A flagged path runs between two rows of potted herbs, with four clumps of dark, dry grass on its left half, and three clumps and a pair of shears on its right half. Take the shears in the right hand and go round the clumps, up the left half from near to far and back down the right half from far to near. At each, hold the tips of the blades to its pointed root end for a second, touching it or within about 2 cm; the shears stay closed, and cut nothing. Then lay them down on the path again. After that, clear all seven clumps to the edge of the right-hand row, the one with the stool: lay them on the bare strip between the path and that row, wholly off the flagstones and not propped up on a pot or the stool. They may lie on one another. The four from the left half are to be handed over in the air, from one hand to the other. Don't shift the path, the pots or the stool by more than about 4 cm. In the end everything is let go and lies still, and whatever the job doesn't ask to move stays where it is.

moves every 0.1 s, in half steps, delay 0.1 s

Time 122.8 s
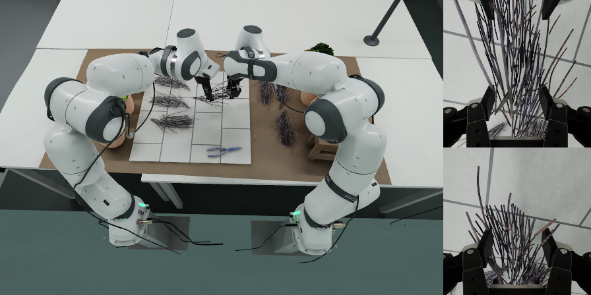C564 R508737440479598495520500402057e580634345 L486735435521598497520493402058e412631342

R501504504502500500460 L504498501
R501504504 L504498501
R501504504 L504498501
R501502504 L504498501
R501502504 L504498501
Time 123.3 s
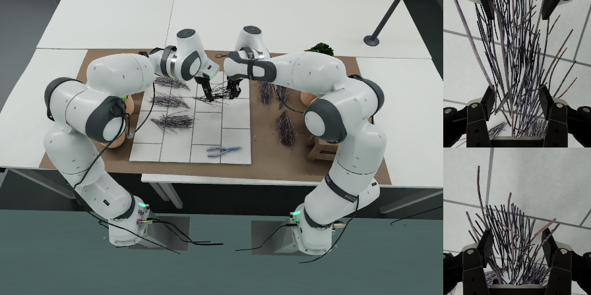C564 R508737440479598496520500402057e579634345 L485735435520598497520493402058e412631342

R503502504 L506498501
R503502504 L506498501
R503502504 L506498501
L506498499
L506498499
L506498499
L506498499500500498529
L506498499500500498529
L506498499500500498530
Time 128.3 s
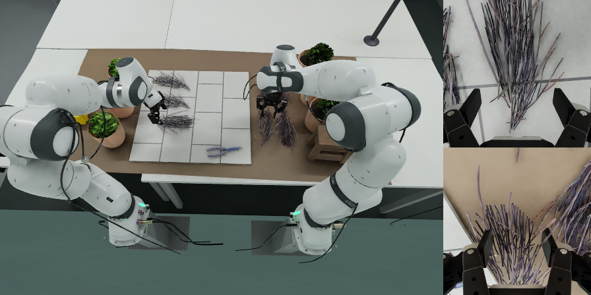C564 R555752416494597477598501480057e591627334 L429750415520598496489498401087e388623320

R515538505506496497490 L504502501
R514540508506496497490 L504502497
R514540510506498497490 L504502497
R512542508506498497490
R512542508506498497490
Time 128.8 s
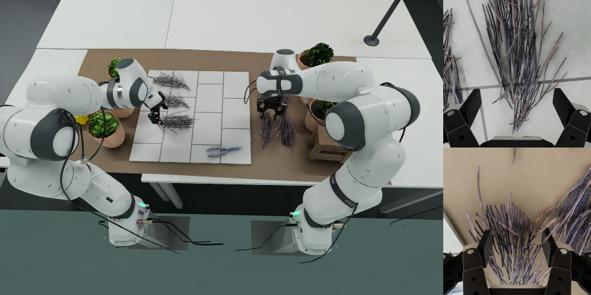C564 R555755416495597478598501481057e590627334 L429750415521598498488500401087e388623320

R512542508506498497490
R512536508504498497490
R512530508504498497490
R512524510506498497490
R512520510506498497490
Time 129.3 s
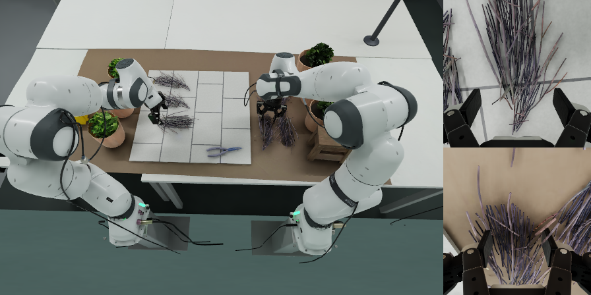C564 R556758415495597477598501481057e590628336 L429750415521598498488500401087e388623320

R512518510506498497490
R512518508506498497490
R509518506
R505514503
R500508502
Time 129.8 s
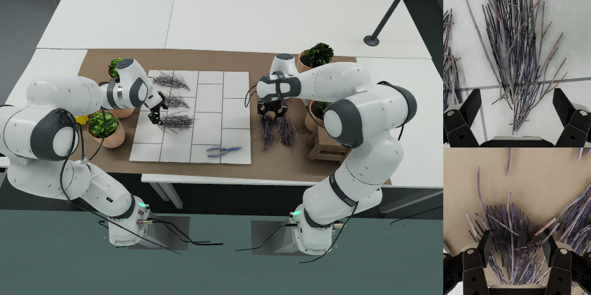C564 R557760417496598480598500482057e590628336 L429750415521598498488500401087e388623320

hold
hold
R498496500
R500496500
R500496500
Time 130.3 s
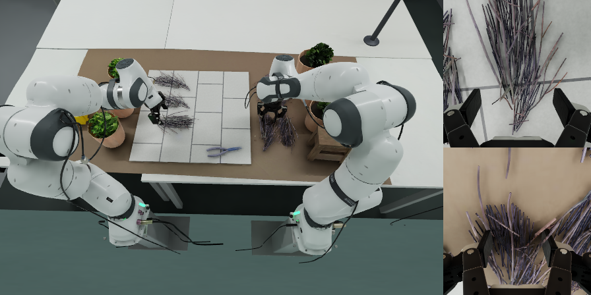C564 R557761417496598480598500482057e590628337 L429750415521598498488500401087e388623320

R500496500
R500496500
R500496500
R500496500
R500496500
R500496500
R500496500
R500496500
R500496500
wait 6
R500500498498500500514 L500518498
R500500498498498500514 L500536498
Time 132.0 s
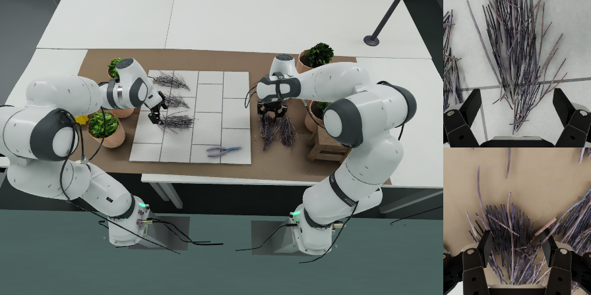C564 R557761417496598480598500482057e590628337 L430750415521598498488500401087e388623321

R500500498498498500514 L498556500
R500500498498498500510 L498570502
L497560507
L498546509
R500470500500502500500 L500528510
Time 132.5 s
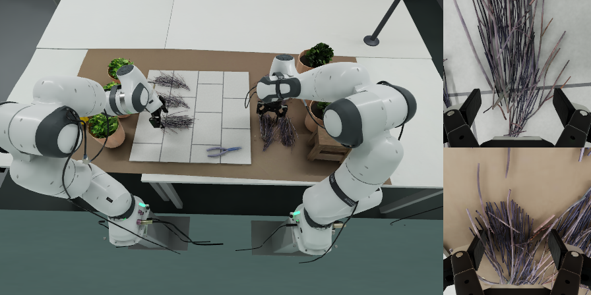C564 R557761417496598480598500482072e590628336 L429757414522598498488501401087e389623323

R500440502500504500500 L500518510
R500428502 L500512512
R493414505500514500500 L500512512
R485408509500524500500 L500512510
R478410512500528502500 L500510510
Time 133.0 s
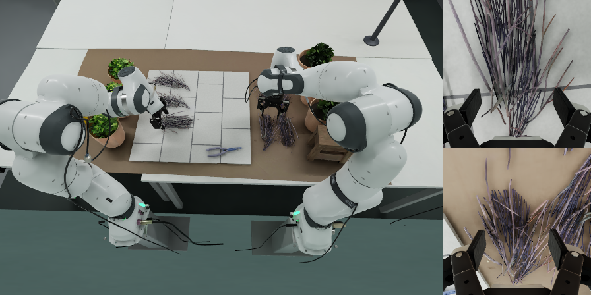C564 R557749418496598479598499478072e591626332 L429759414521598498488501401087e391624325

R461420522500538502500 L500506510498500502460
R447432530501548504500 L500502508498500502460
R433452535499556506505 L499500504498500500460
R424466539498558509505 L500498500498500500460
R422476541498558509507 L497502494498500500460
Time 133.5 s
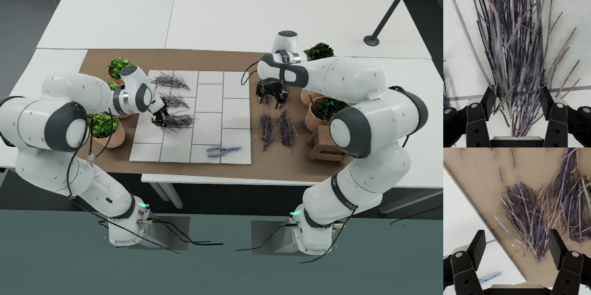C564 R551735423493598484588498452076e591625329 L430759416520598498488501401058e392624327

R419482546497558507500 L499500494498500500460
R418488550495558507500 L499500494498500500460
R416490552496558509500 L499500494
R417492554496560509500 L499500494
R417490556498560509500 L499500494
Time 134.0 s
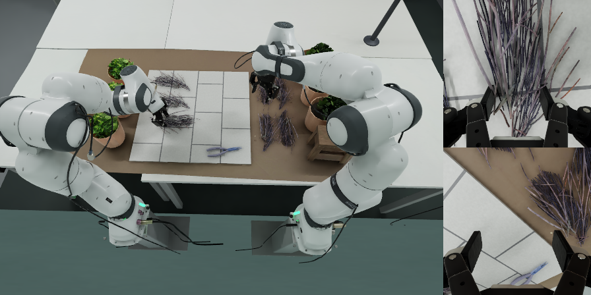C564 R541729430488598488565499424079e590626332 L429759416520598498488501401058e392624327

R419492554498556509508 L499470494
R419492554500554508508 L499440494
R429496546500544508508 L499428496500498500490
R425500543500540508500 L511408506504494501490
R420502540500538508500 L522400510504490501490
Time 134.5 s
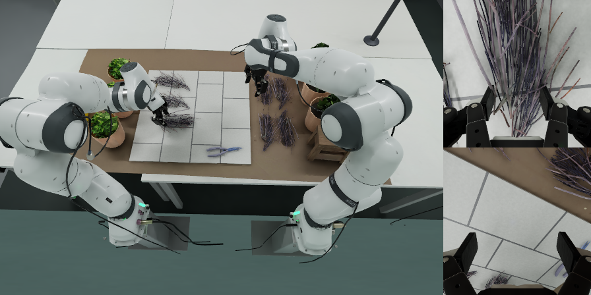C564 R531725437485599492539499408087e587628336 L431754416521598496488498401058e391624325

R410502539500540510500 L533394512504488501490
R425506533500530510500 L524420508505492503490
R421510523500520508500 L537442515505490503490
R415514516500516508500 L551460521503488506490
R402516510501514508500 L570468527503486506490
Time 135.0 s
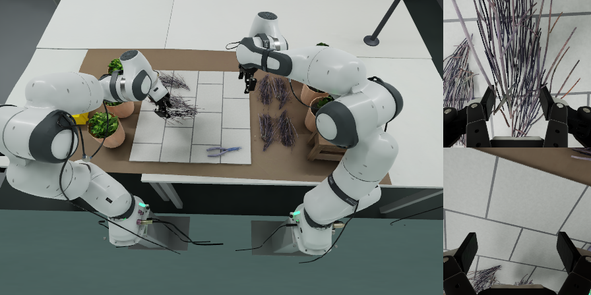C564 R521724439483598495524499403087e585630339 L438742418523597498493499400058e389623320

R416516510501510508500 L560476525503488506490
R439518512501508506500 L567484532501488504490
R464516515501506506500 L570490538501486504490
R479514518501506504500 L582490544501484504490
R483514517501504504500 L570490538500486502490
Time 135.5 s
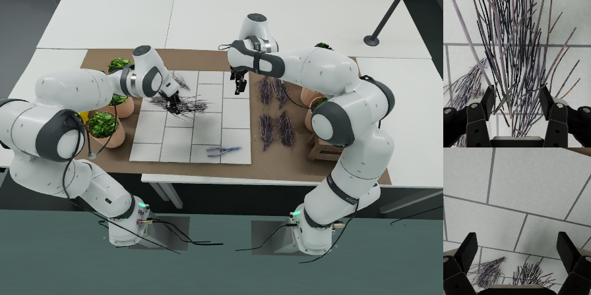C564 R513724439482598495521499402087e582631341 L451739422521598499500499400058e393623324

R483514517501504504500 L576490538502486502490
R485514515 L581490540502484502490
R485510509 L590486544502482500490
R489504504 L575486539502486500490
R494498499 L577488540502486500490
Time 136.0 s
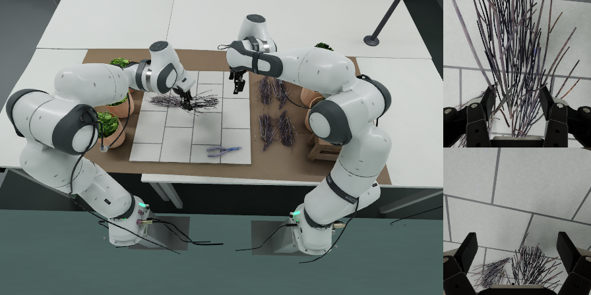C564 R511727441481598496520500402087e582632342 L465738427520598501507499400058e400625330

R497494496 L575488541502484500490
R501494496 L576486538502484500490
R503496495 L572486535502486500490
R503498495 L552488529502490500490
R503498495 L541488525502490500490
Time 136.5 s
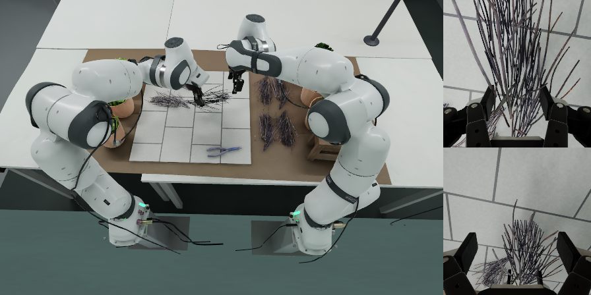C564 R510726441480598496519500402087e581633343 L477737431521598502513499401058e406627336

R503498495 L533488522502490500490
R503498495 L530486521502490500490
R503498495 L530486519502492502490
R503498495 L528486517502492502490
R503498495 L525488516500494502490
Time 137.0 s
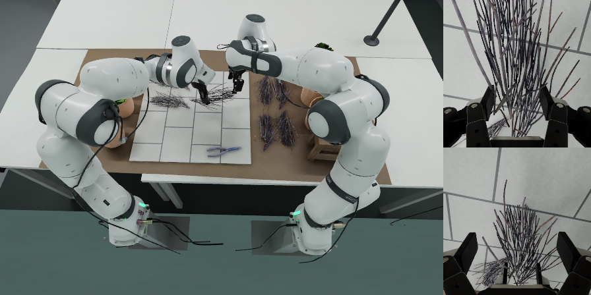C564 R510726441480598496519500402087e581633343 L482737433521598503517499401058e409629338

R503498495 L521488516502494502490
R503498495 L521488516502494502490
R503500495 L517488515502494502490
R503502495 L510488512
R503502495 L506488511
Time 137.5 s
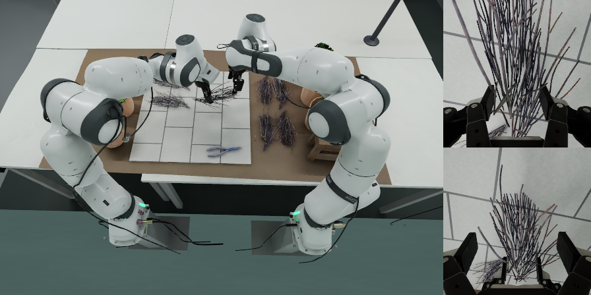C564 R510726441480598496519500402087e581633342 L486737434521598503518499402058e411629340

R503502495 L502488510
R503500495 L502488510
R504500497 L502488510
L501490508
L499494506
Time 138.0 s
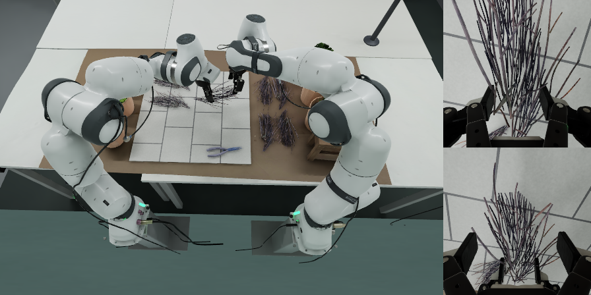C564 R511726441480598496519500402087e581632342 L486736435521598503519499402058e411630340

L497498505
L494500503
L494502503
L496502501
hold
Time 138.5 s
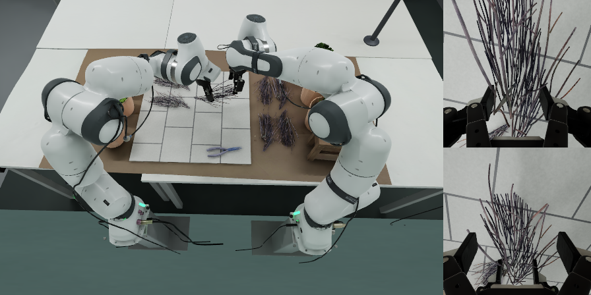C564 R511726441480598496520500402087e581632342 L486735436520598504520500402058e411630340

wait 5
R494522499
R489544498
R486564499
R478578504
R478564510
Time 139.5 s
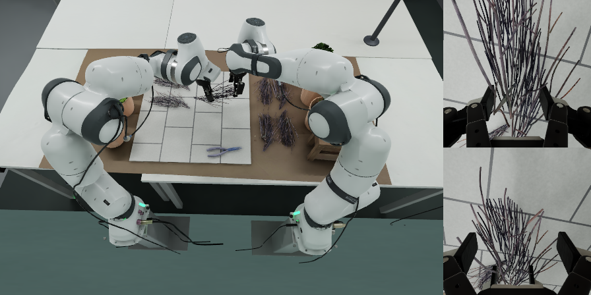C564 R511732439481598495520498402087e581633343 L486735436520598504520500402058e411630340

R480544514
R485522515
R487510515
R487506515505500503460
R488506512503500504460
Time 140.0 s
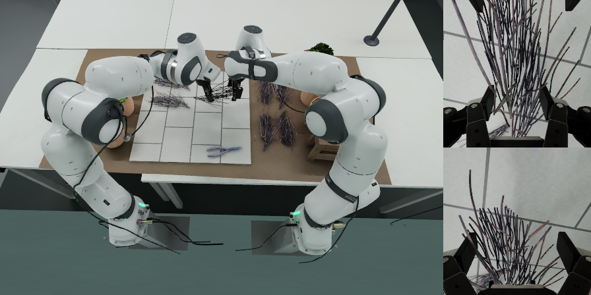C564 R510736439480598495520499402086e580634344 L486735436520598504520500402058e411630340

R489508508502500502460
R493506505500500500460
R494506503500500500460
R496504503500500500460
R496502503500500500460 L500496502
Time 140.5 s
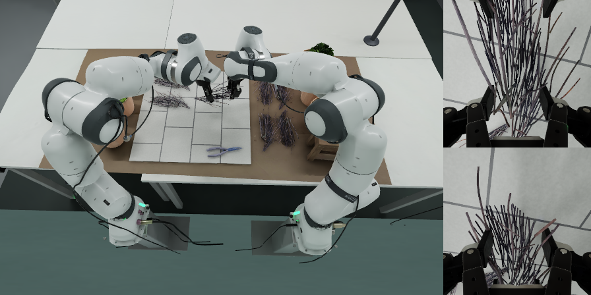C564 R509737440480598496520500402057e580634345 L486736436520598504520500402058e411630340

R496502503 L500496502
R496502503 L502496502
L502496502
L502496502
L504496499
L504496499
L504496499
L504496499
L504496499
L504496499
L504496499500500500529
L504496499500500500529
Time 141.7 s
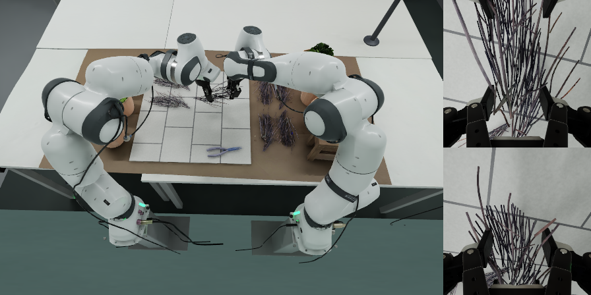C564 R508737440480598496520500402057e579635345 L485736436520598504520500402058e411630340

L504496499500500500529
L502498498500500500522
R507494503 L496504499498500500509
R509490502 L494510499
R509488502 L492510500
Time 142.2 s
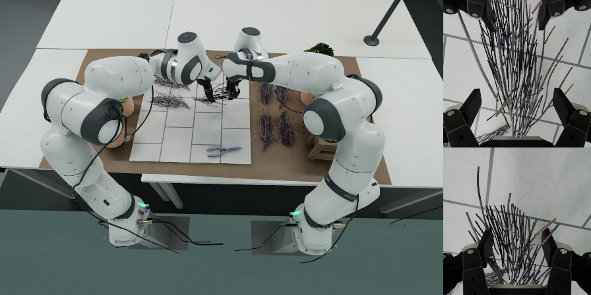C564 R507738440479598496520500402057e579635346 L487734436521598505519501402087e411629340

R510492500 L492510500
R509494496 L494510499
R507496495 L494510499
R507496493 L496508501
R505496493 L498504500
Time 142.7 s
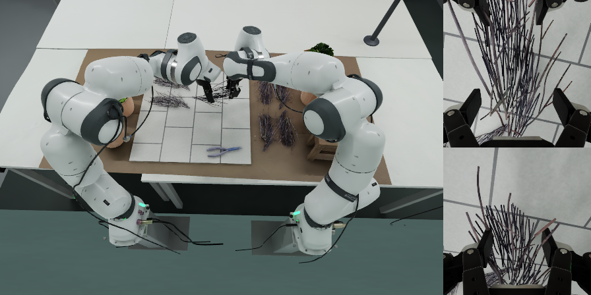C564 R508738441479598496520500402057e580635346 L486735436520598504520500402087e410629340

R534496498 L486476499
R565498502 L473448495
R574500504 L468436494
R589502497498490498490 L449434497502506500500
R593502488498480500490 L431442501502512500500
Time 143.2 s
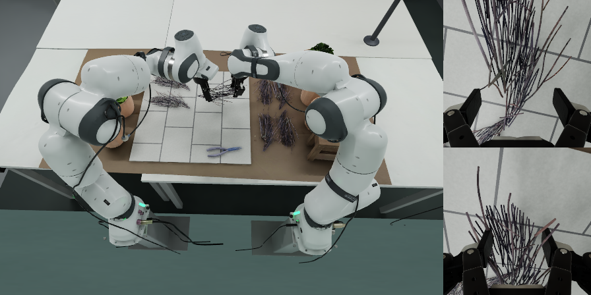C564 R516737444480598497518500402057e582634345 L482731436520598503520499402087e408629338

R597504484498474502490 L414454506502516500500
R572502482498480502490 L431470501500512500500
R562502474499476504490 L429486501500514500500
R553502468499470504490 L429500501500518498500
R556504463499464504490 L418508505500522498500
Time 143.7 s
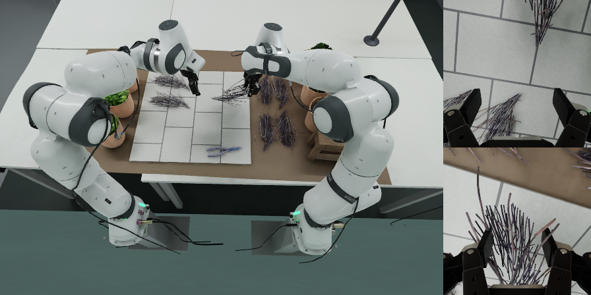C564 R531738443482598494531500405057e586632343 L468726440519598502511500401087e404627336

R543504468499472504490 L435504500500518498500
R542502466499472504490 L435502502499516496500
R540502464497470505490 L435500502499518496500
R544504461497464505490 L423502504499522496500
R535502469499472504490 L439498501499516496500
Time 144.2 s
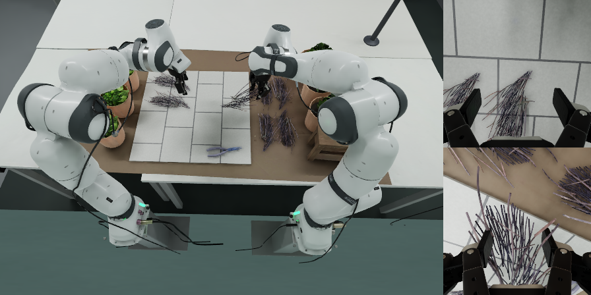C564 R540738439484598490547499412057e588630340 L454730443518598500499500400087e401627337

R535502469499472504490 L438500504499516494500
R536502467499468504490 L436502504499518494500
R542504462499464504490 L426506508499522494500
R535502469499472504490 L444504504499516496500
R539502468501470504490 L441506509499516496500
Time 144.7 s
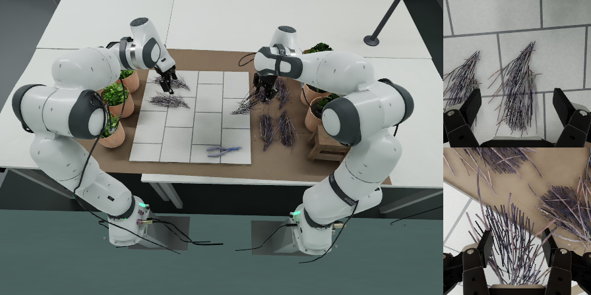C564 R547739435485598487561499421057e590629338 L439731446519598497487500401087e399627338

R540502466500468502490 L439510512499518496500
R546504463500462502490 L430514517499522496500
R537502469500470500490 L446512514499516496500
R548504464500464500490 L446520518499516496500
R560504460500456500490 L447528522499516496500
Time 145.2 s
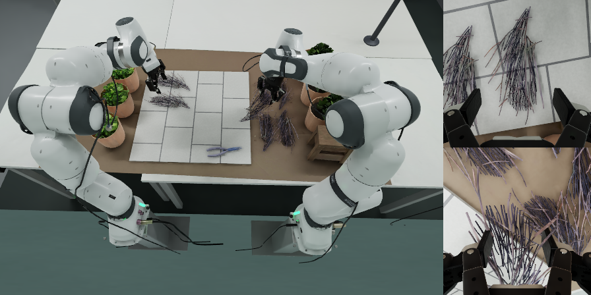C564 R552739431486598485574500432057e592627335 L425734448519598495476500403087e397627340

R553504466500462500490 L463524519499514496500
R562504462500458500490 L469542520499512496500
R568504459502454498490 L475556521500510498500
R575506453502446498490 L487572519500508498500
R580506448500444498490 L494584522502506498500
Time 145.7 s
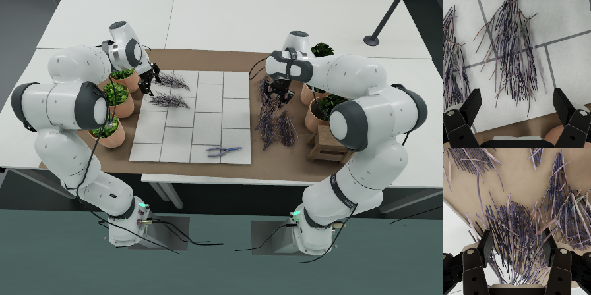C564 R563741425490598482588500453057e593626331 L417742449519598492468498405087e398629344

R577514447500444500490 L502564520
R576522449500444500490 L505540517
R554518461500460500490 L507514513
R540530472502468500490 L508498513506500497500
R529538482504476499490 L508492511
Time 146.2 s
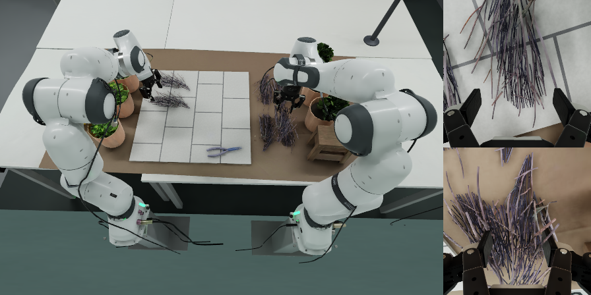C564 R574744418495597478598500478057e595625328 L417751450519598492467498406087e400631349

R526544487504478499490 L507494507
R521536492504482499490 L507496503
R516534497504486501490 L504496499
R513532502504490501490
R511532504502492502490
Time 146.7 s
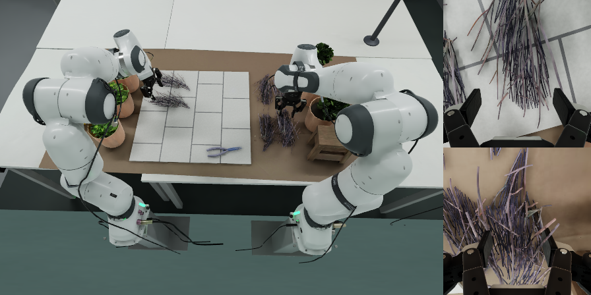C564 R576749416497598478599500485057e595624328 L418750451519598493467500406087e400631349

R509532506502492500490
R510534508502492500490
R508536511502492500490
R508538509502492500490
R508532509502492500490
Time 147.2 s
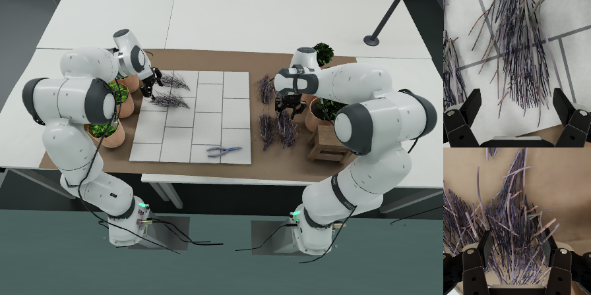C564 R576752415497598479599500485057e595625329 L418750451520598494467500406087e400631349

R508526509502492500490
R508520509502492500490
R508516509502492502490
R505514507502494502490
R505510505
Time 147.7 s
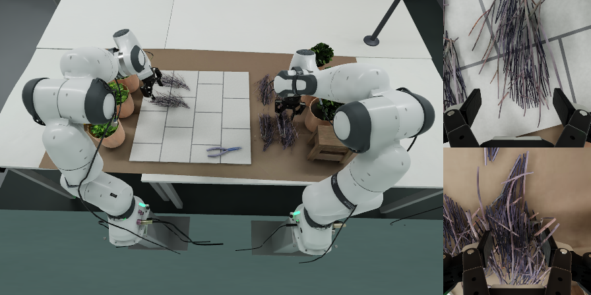C564 R577755416497598479599500487057e595625330 L418750451520598494467500406087e400631349

R503504504
R502500502
hold
hold
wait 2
R500498500500500500514 L500518500
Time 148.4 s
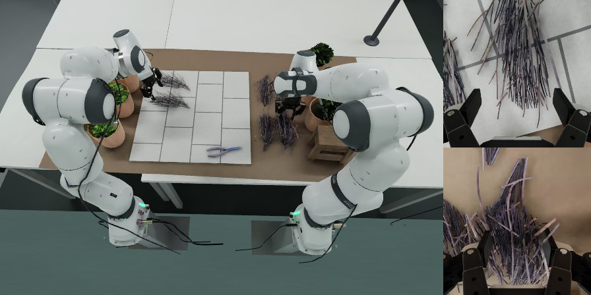C564 R577756416497598479599500488057e595626331 L418750451520598493467500406087e400631349

R500498500500500500514 L500536500
R500498500500500500514 L500554502
R500498500500500500510 L499568506
L498558513
L499544514
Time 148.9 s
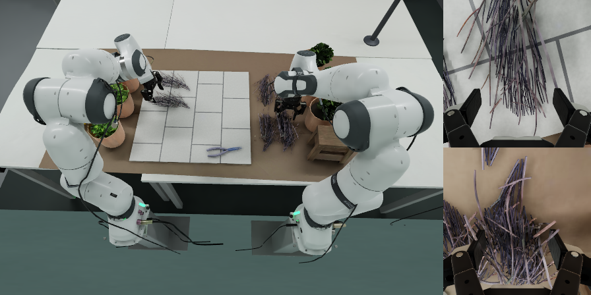C564 R577756416497598479599500488071e595625331 L418756449520598493467500406087e400632350

R498468500500502500500 L499528518
R498438500500504500500 L499516518
R498428498 L499512518
R489410498498514498500 L499512518
R482400499498522498500 L501512516
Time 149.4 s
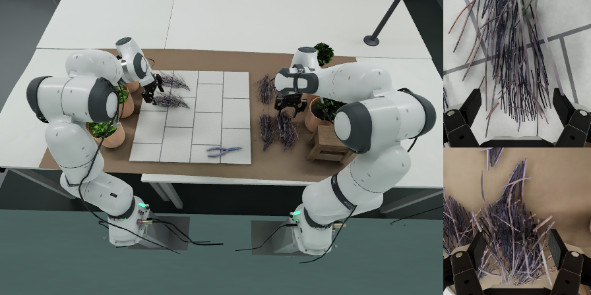C564 R577749418497598481599501488072e595625328 L418758449520598493467500406087e401633352

R474398501498528498500 L501512514
R449408510498538500500 L502508512500500500460
R426424518496548503500 L502502510500500500460
R429450511494540503500 L501498506500500500460
R417466514493542505505 L500496502500500500460
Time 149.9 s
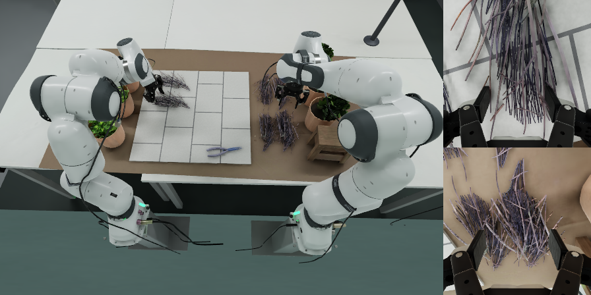C564 R573734421496599483595499469072e595623324 L418759452520598494467501406057e401634353

R408478519493548505500 L499502496498500500460
R397482528493556507506 L499502494498500500460
R389484535493558507500 L499500496498500500460
R385486540493560507500 L499500494
R384488544493560507500 L499500494
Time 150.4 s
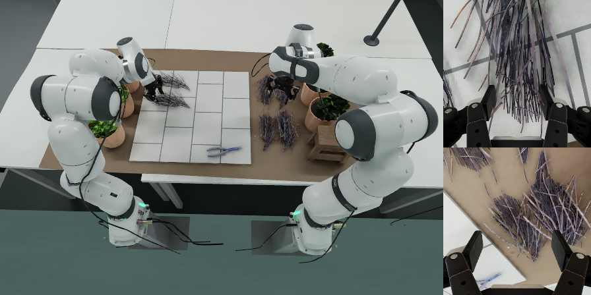C564 R560730426491599486582499443078e593624326 L418760452520598494467500406057e401634353

R385488546495560507500 L499500494
R385488548495560507500 L499500494
R389488545495558507506 L499470494
R392488543496556509506 L499440494498498500490
R409490534496546509506 L499430496
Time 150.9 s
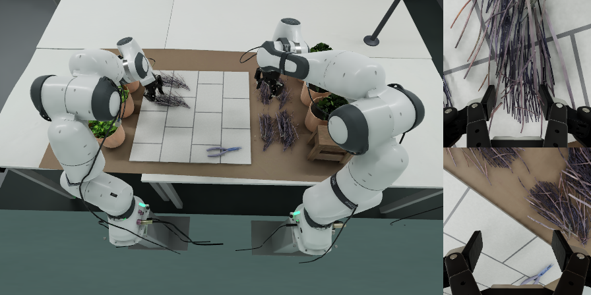C564 R545728434487599490559500419083e591626332 L418759451520598493467500406057e401633352

R414492530496542509500 L511410494500492502490
R416490528496542509500 L522402488501488504490
R414490528496542509500 L533398482501486504490
R401490525496542509500 L556416475501484506490
R390492523493540507500 L572436470501482506490
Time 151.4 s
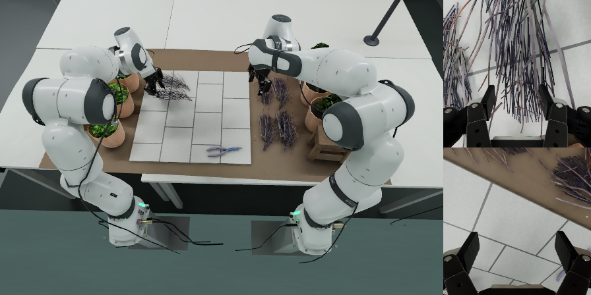C564 R535726439484599495539501408084e588628336 L424745451522597494473500404057e400631348

R382494520493540507500 L584456468501480506490
R405498516493530507500 L560476470501484506490
R408502509495522507500 L557484469501484506490
R413506502495516507500 L560486470503482507490
R404506496495516505500 L572484470503478507490
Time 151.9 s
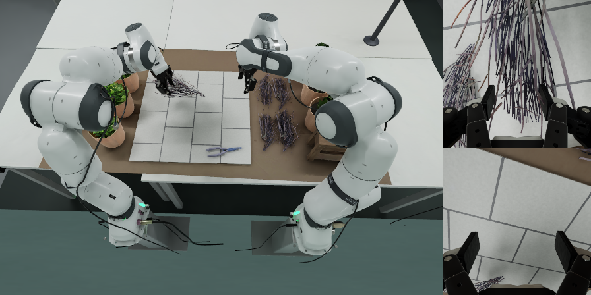C564 R521726441482598497525501403084e585630339 L439740448523597494482498402057e401629344

R418504495495512505500 L556484475505482507490
R438502497497510505500 L560482474507482505490
R462500501496508503500 L560482474507482505490
R474500503496508503500 L570482473507478505490
R478498500496508503500 L554482475507484505490
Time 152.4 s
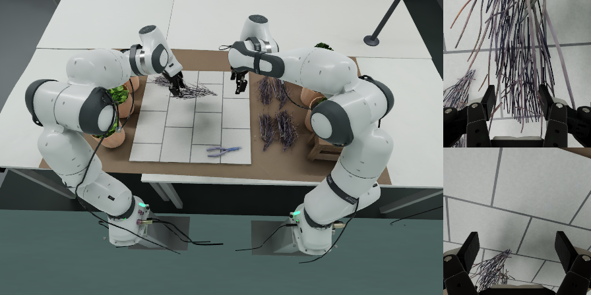C564 R513726441481598497523501403084e582632341 L453739445523597495493497400057e404629343

R478500500496508503500 L558482475507482507490
R479500498496506503500 L561482476507480507490
R481502497 L572480474507478505490
R487500496 L555482479507484505490
R493500497 L558482483507484505490
